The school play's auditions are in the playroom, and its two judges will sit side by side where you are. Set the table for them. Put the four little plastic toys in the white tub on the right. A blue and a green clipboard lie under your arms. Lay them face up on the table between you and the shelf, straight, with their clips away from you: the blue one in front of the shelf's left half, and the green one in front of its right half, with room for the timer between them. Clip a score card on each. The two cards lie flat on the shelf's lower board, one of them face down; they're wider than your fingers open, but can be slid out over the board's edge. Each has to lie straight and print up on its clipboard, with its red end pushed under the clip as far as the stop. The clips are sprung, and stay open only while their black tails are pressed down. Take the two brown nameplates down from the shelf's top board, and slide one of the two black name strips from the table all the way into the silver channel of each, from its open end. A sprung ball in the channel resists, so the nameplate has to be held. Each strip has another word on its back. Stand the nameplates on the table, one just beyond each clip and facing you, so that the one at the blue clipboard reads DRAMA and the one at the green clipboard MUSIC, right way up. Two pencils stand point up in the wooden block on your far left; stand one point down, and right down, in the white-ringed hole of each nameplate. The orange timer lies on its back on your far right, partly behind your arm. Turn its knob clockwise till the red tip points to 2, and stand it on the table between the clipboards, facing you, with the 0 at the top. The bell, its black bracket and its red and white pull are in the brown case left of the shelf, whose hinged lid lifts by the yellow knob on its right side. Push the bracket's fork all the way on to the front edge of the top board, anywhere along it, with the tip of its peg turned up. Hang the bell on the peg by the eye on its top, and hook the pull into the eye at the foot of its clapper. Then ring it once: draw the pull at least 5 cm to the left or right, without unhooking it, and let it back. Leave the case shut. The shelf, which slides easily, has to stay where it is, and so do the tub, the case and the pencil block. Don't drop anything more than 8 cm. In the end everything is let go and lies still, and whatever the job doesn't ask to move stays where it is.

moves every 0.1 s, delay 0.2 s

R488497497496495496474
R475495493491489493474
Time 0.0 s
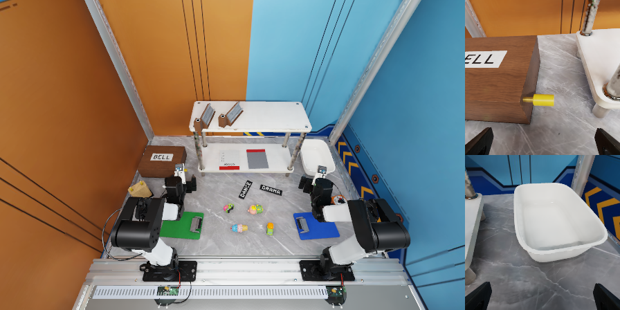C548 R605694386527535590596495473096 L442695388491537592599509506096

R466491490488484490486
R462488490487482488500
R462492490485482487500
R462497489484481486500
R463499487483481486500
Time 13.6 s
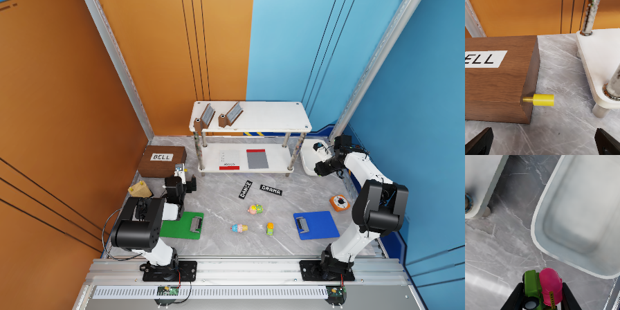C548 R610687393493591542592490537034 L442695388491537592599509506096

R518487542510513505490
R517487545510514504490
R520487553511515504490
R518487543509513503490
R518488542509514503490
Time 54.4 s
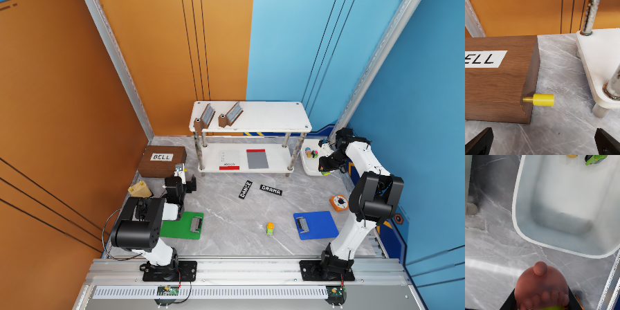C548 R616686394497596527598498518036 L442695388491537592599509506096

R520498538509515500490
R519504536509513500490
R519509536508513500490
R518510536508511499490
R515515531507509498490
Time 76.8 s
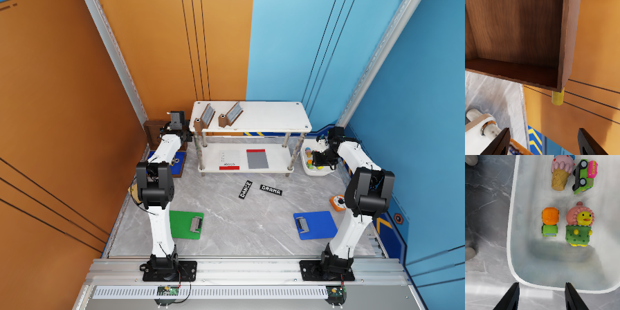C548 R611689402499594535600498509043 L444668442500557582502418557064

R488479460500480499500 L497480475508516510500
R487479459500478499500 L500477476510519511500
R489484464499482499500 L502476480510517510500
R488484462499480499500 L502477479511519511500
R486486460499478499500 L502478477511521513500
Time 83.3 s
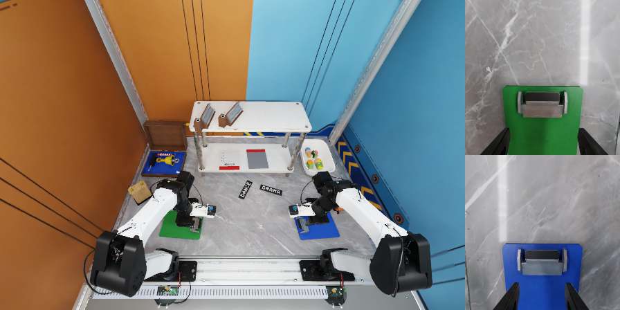C548 R581697333479598499493499600044 L463697332520598499493500400064

hold
R501506500500500500540 L500507501500500500531
R501513499500500500540 L501513502500500500531
R501520498500500500532 L501519503501500500516
R502525496499500499512 L502521506
R502524497500500499506 L502522508
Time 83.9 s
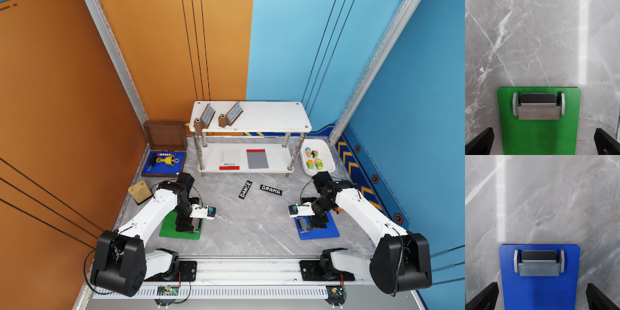C548 R581699333479598500493499600088 L463700331520598498493499400095

R502521500 L503520509
R502519500 L503517509
R502513500 L503511509
R502512499 L502509508
R502511499 L502509507
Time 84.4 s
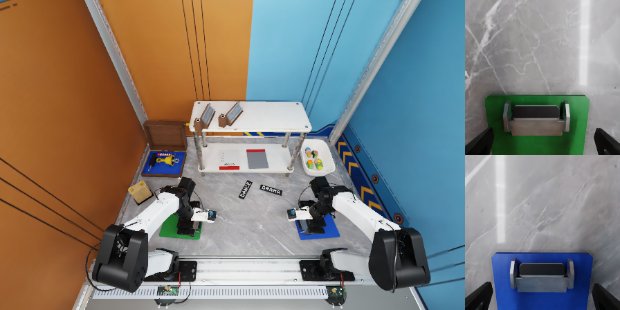C548 R582706333479598500493499600094 L463707331520598498493500400095

R502513497 L502511505
R502514496 L502512504
R502514496 L502512504
R502511496 L502509504
R502508496 L502506505
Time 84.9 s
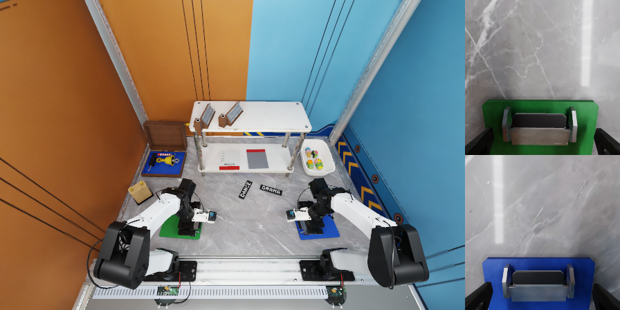C548 R581709334479598501493498600094 L463710332520598499493500400095

R502505496 L502504505
R502505495 L502503504
R502505494 L501503503
R502505494 L501503502
R502504495 L501502502
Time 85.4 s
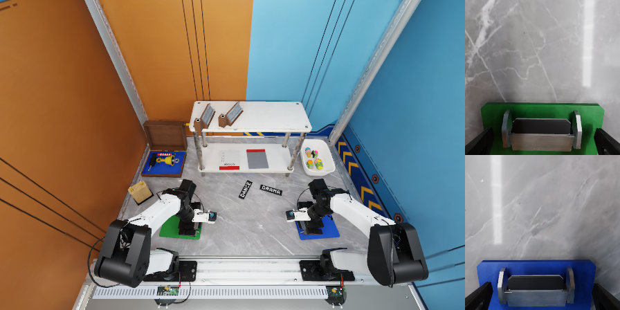C548 R581710334479598501493497600094 L463711332520598500493501400095

R502502497 L501501502
hold
hold
hold
hold
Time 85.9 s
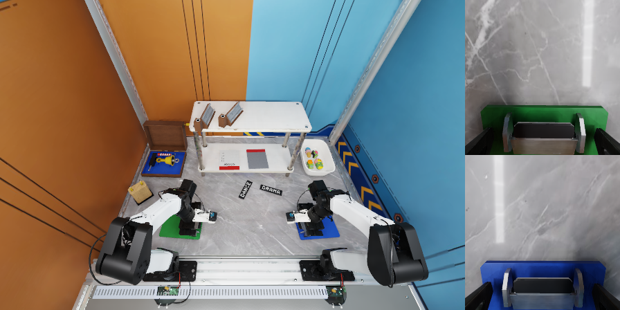C548 R582711333480598500493499600094 L464712333520598499493501400095

R500500500500500501460 L500499500500500500460
R500500500500500501460 L500500500500500500460
R499500500500499501479 L500500500500500500479
R499500500500499501488 L500500500500500500488
R499500500500499501488 L500499500500500500487
R499500500500499501488 L500499500500500500487
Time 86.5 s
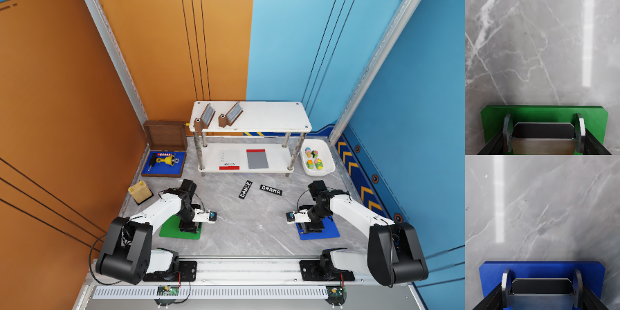C548 R582711333480598500492499600068 L464712333520598499493501400068

R499484500 L500484500
R499469499 L500468500
R504459498500502501490 L506460502500496501490
R509454499501504501490 L513459504500493501490
R520459493499509500490 L520470502497488503490
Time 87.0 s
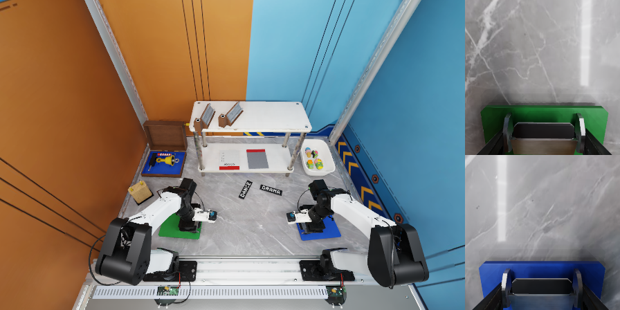C548 R582706333480598500491498600068 L464706334520598499493501400068

R527464486498512500490 L524480501495483504490
R529468485498514500490 L524486503495480504490
R528467486498516500490 L529489506495475505490
R526466489499518501490 L533487511497472505490
R518474492499513501490 L526489510498477504490
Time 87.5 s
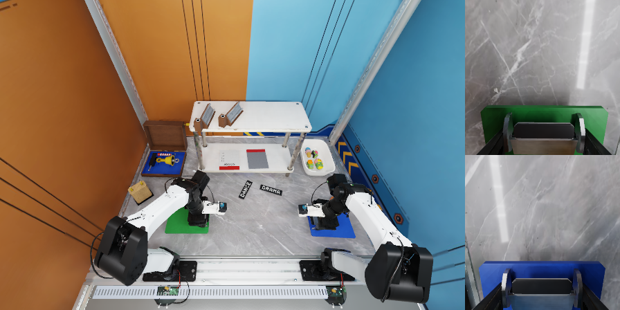C548 R592695331480598504507498600068 L474698335517599499504498400068

R513477494499514501490 L527489512499475504490
R510479495499516501490 L529489512499473504490
R508481498500514500490 L524490511500478503490
R508482502501518500490 L528491512501476503490
R506484503501521500490 L530492512501474504490
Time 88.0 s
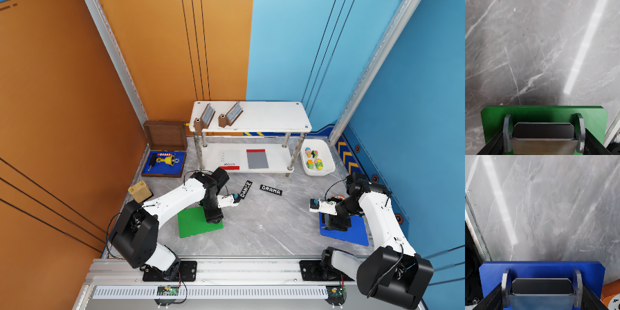C548 R600687329481598506529500596068 L489695338511599499531496405068

R505486504501519500490 L525493512501478503490
R505487507502521500490 L530493512502477502490
R504488509502523500490 L529493513502474503490
R504489509502519499490 L524493513503479502490
R504491513503521499490 L529495512503478502490
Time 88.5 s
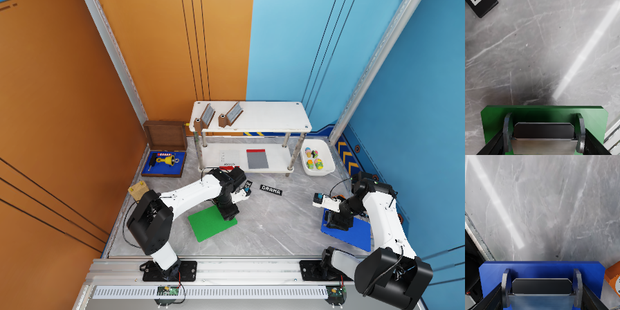C548 R601685329482598508548502588068 L500694341507600501554497416068

R504493517504524498490 L530497512503475502490
R504494516504520498490 L525496513503479502490
R504497518504522498490 L529498513504478501490
R504501520503524498490 L530498513504475502490
R503501517503520498490 L524497513504480501490
